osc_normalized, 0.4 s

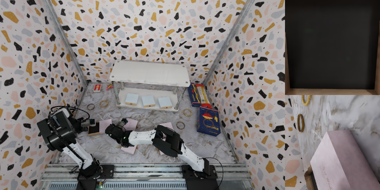R 269 267 48, 64 57 -52, -27 -46 -84, 2. L 261 434 28, 10 -29 -95, -97 -22 -3, 9. Camera -117 52 870, 64 -2 -77, -1 -100 2

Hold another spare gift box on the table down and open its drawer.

[-0.005, -0.003, -0.014, -0.008, 0.009, 0.003, 0.94, 0.003, 0.002, -0.004, 0.000, 0.000, 0.003, 0.50]
